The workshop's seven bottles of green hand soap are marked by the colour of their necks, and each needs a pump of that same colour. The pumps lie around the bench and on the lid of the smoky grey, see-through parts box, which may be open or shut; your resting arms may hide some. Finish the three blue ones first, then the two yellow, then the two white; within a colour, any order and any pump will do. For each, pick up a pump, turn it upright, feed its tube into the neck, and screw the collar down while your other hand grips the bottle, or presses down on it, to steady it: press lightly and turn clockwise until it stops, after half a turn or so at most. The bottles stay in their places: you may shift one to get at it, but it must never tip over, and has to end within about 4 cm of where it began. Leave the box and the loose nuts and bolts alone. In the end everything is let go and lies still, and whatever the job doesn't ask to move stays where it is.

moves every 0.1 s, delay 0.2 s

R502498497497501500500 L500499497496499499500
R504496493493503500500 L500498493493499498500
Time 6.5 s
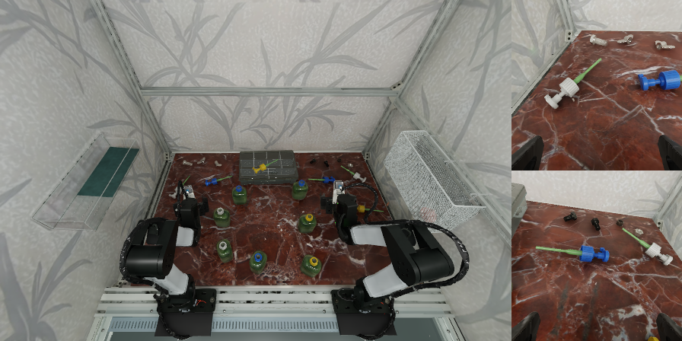C551 R590695377516539591598480491093 L430700374470538587595510529093

R505483493493505503500 L501486493493498496500
R506467497496508506500 L502472497496497494500
R505463504497513510489 L505466499496496491492
R506470507495516513489 L506470497494495489492
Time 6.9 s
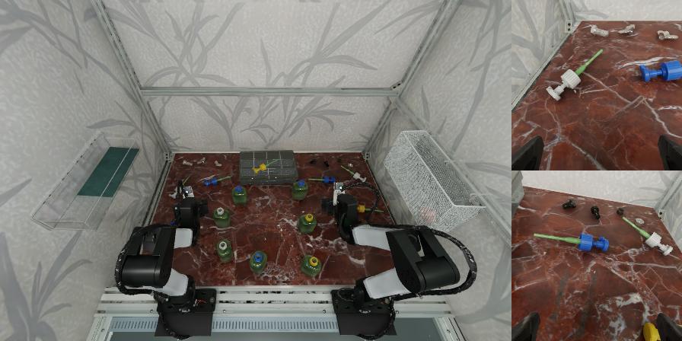C551 R591693375517545587598481491093 L430697372470544585595509529093

R505480509493518516486 L509481495490495485489
R505484510493519518492 L510489493488494483493
R504490511493520519489 L512495492485492480489
R503496511492521519493 L513495491484491478493
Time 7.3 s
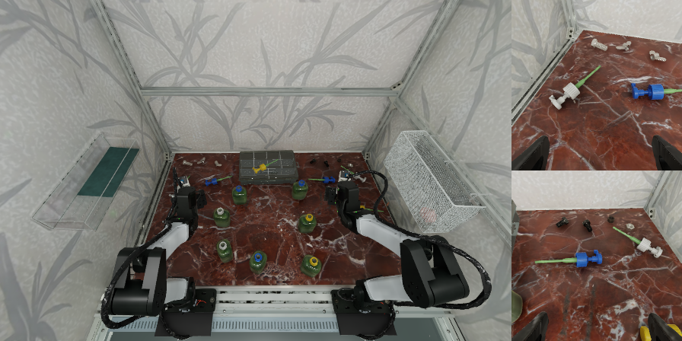C551 R591684379522550584598492479077 L432687373471548583594500533081

R503501510491521520489 L514491491485489476489
R503502510492521520493 L513490491486488475492
R503502510492521520490 L514494490485488475489
R502503509492521520493 L515498490483488475493
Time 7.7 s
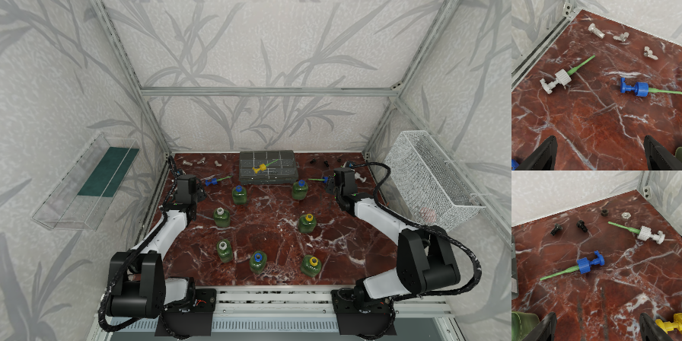C551 R591681384526560576592508463063 L435681373476562575590485541068

R501503509492521520490 L516499490483487475489
R502504509492521520494 L516497490483487475492
R503504509491522520495 L516496489483487475490
R504505508491522519500 L517495489483487475494
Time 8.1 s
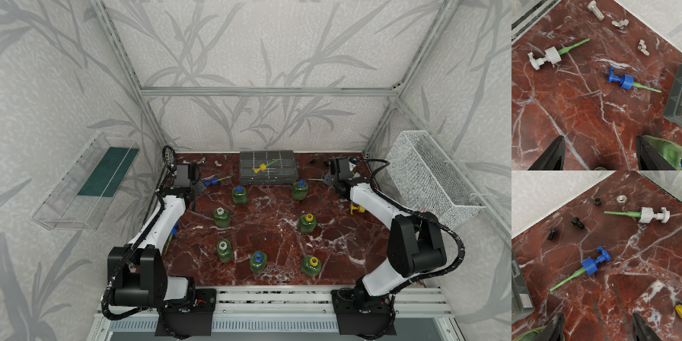C551 R590681390526571566580523444049 L441677374486576564578468554052

R503506507491522519500 L517495489483486475500
R503507505491522519500 L517495488483486475500
R503507505490522519500 L517495488483486475500
R502507506490522519500 L518494488483487475500
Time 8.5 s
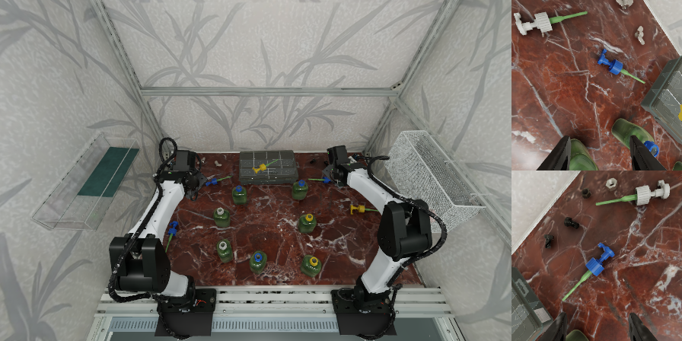C551 R590682396524580555562531428048 L446673374499585553562459567047

R502508505490521519500 L519494489483487475500
R501509504489521518500 L520493490483487474500
R501511503489521518500 L520493490482487474500
R501511503488522518500 L520492490482487474500
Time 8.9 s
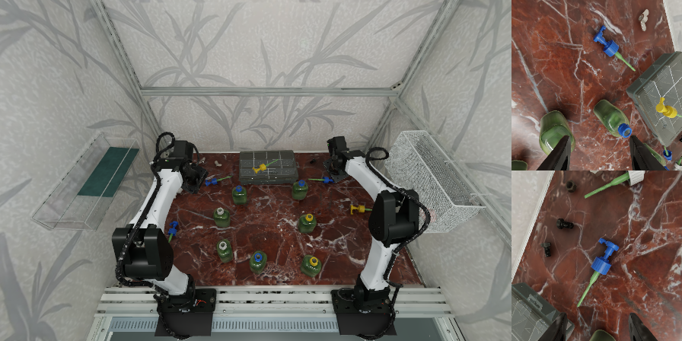C551 R590684401519587545540535416048 L451669374513589544544455578047

R501514502488521518500 L521491490482487474500
R502516502488521518500 L522491489482487474500
R504521504488519515500 L521490490482487474500
R505524506489516512500 L521489491482488475500
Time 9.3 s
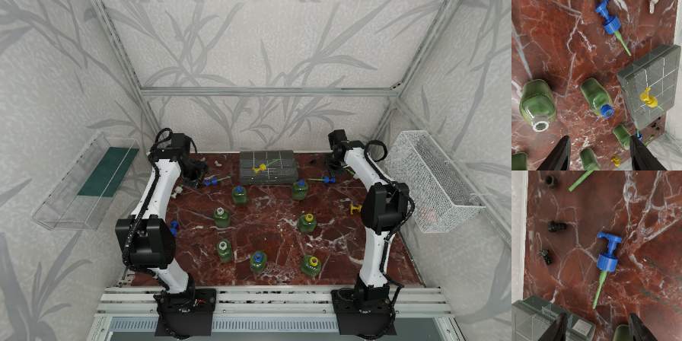C551 R590686406512592537520535408048 L455666375527589537526456586047

R504519502491511507500 L516492491486491481500
R503519499492507504500 L514494492488493484500
R503516498494504502500 L512495492489494486500
R503514502495503501500 L510495495490494487500
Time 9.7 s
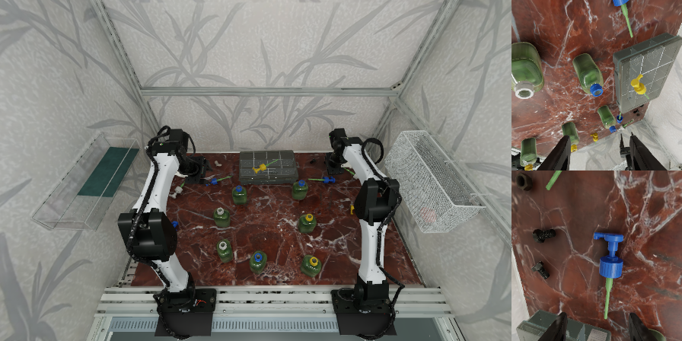C551 R591694410506596528503528404048 L461663375542585531508463592047

R504515501495503500500 L508495496491495489500
R505512501496502500500 L507497495492496490500
R505511497495502500500 L507496495493497491500
R505509496495502500500 L506496495493497492500
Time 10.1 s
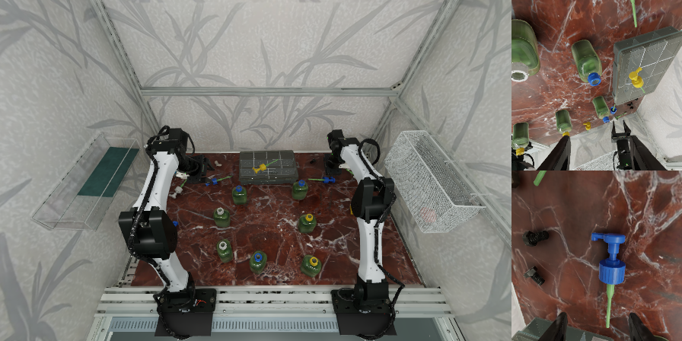C551 R591698412506596527501527404048 L462661375548582529501466594047

R505509495495502500500 L506496496493497492500
R505511494495502500500 L506496496493497492500
R505510493495502499500 L506497496493497492500
R505508493495501499500 L504498495494498494500
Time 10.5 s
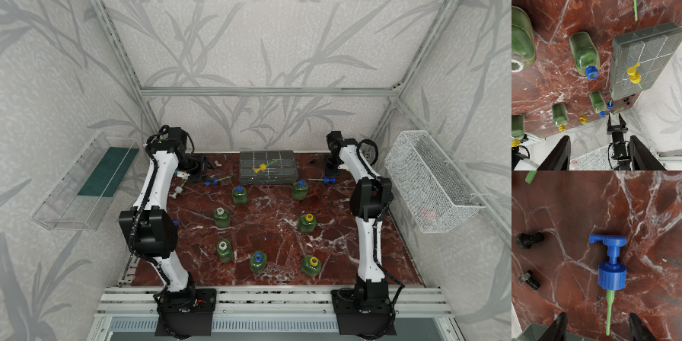C551 R591700413506596526501526403048 L464660376551581529498467594047

R505507494496501499500 L503499495494498495500
R505506494496501499500 L502500495495499496500
R506505494496501499500 L502500495495499496500
R505505494496501499500 L502500495495499496500
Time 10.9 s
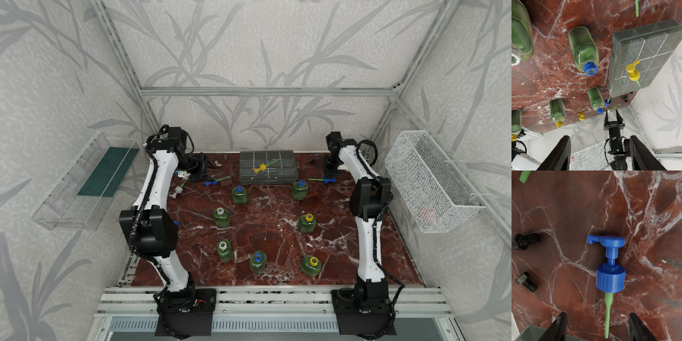C551 R591701413506597525501525403048 L464659376553580529496468595047

R505504494496501499500 L502500496495499497500
R504502496 L502500496497499498500
R503499498 L501500497
R502498499 L500500498
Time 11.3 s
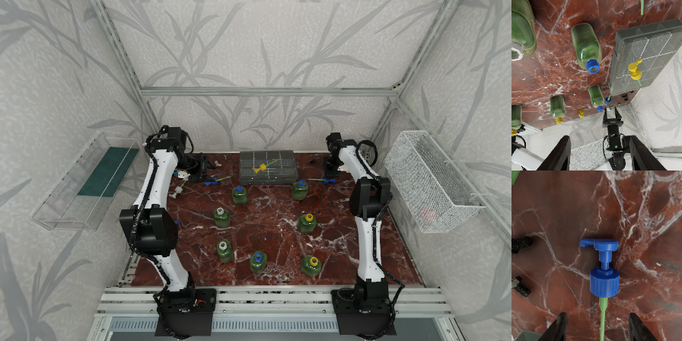C551 R591703411506597521500521402048 L465659375555579527494472596047

hold
hold
hold
hold
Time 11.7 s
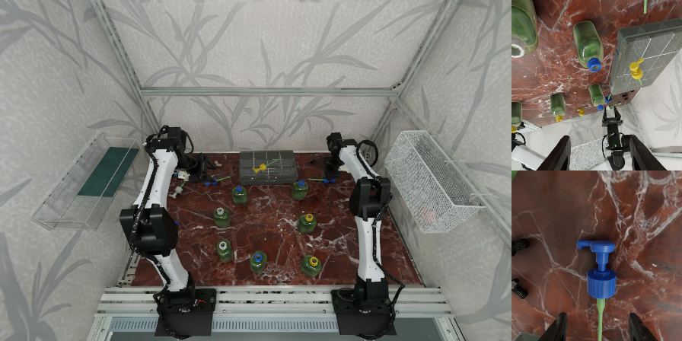C551 R592702411507598521500521402048 L465659375555579526493473596047

hold
R501509502499501500500
R502518503498501500500
R502518503
R502522502497501500500
R501519503498501500500
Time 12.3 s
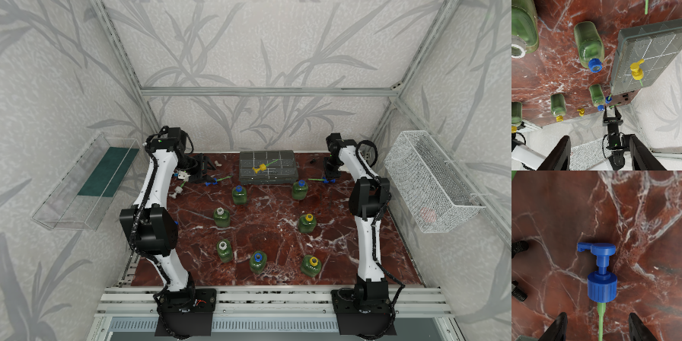C551 R592705411507598519500519402048 L465660375555579526493473596047

R501517504498501500500
R501515504
R501510503
R501509501
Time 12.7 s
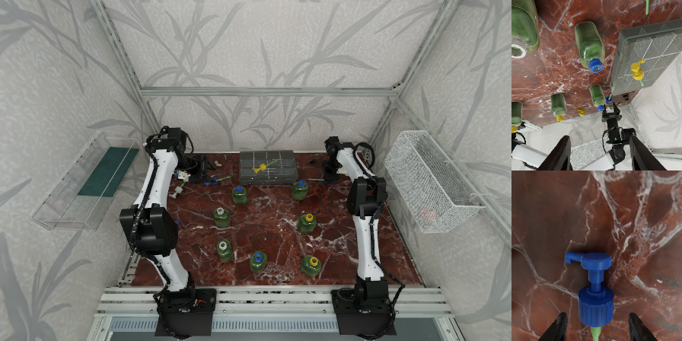C551 R593710412507598516500516401048 L465660375555579526493473596047

R500509502499500501500
R500512502
R500514501
R500513500498500500500
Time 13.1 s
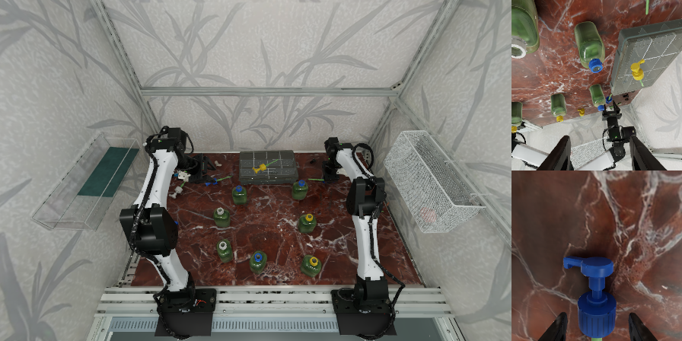C551 R593712412507598516499516401048 L465660375555579526493473596047

R499510500
R499509500
R499506500
R499504500
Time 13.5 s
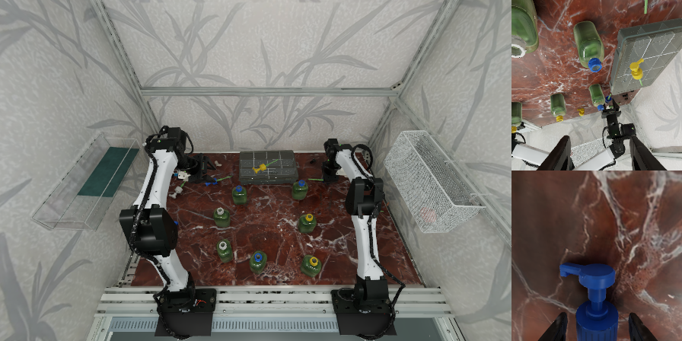C551 R593715412508599514499515401048 L465659375555579526493473596047

R499503500
R499504500
R499503500
R499503500
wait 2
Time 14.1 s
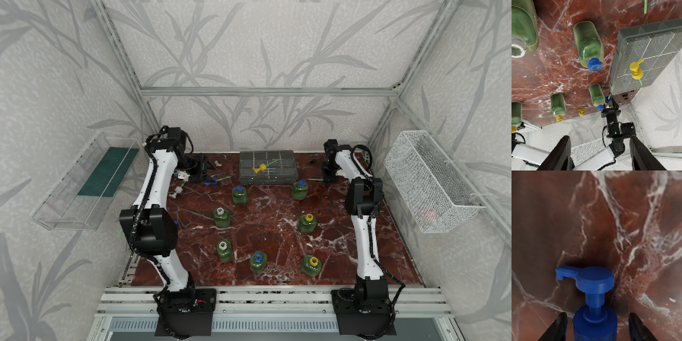C551 R593716412508599514499514401048 L465659375555579527493472596047

hold
hold
R499499500500500501460
R499499500500500501460
R499499500500500501469
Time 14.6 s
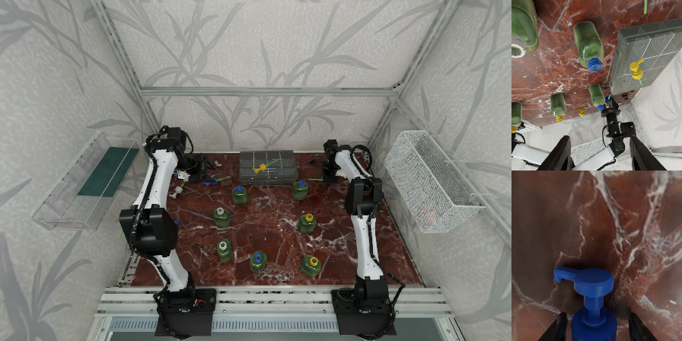C551 R593716412508599514499514401032 L465659375555579527493472596047

R499500500500500501469
R499500500500500501469
R499488491497499499490
R500477483493498497490
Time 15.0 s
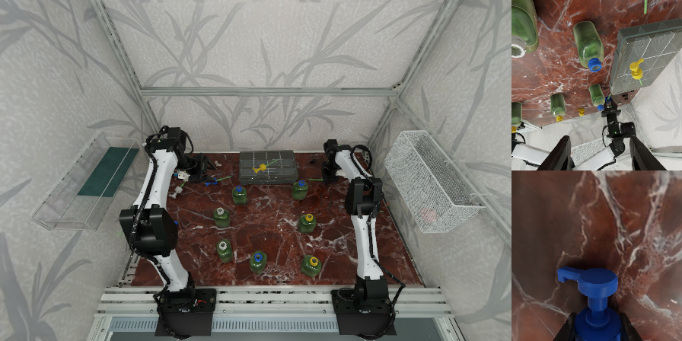C551 R593716413508599514499514401031 L465659375555579527493472596047

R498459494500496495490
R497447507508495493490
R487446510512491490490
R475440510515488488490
